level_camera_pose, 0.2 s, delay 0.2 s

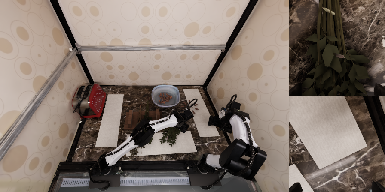R 495 758 358, 10 97 22, 91 0 -42, 91. L 274 874 424, 26 92 30, 75 1 -67, 94. Camera 896, 0 77 64, 100 0 0
R624689339510597522591500458091 L569718356526592530575501433094

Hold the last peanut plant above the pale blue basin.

L567721356524593529576501435095
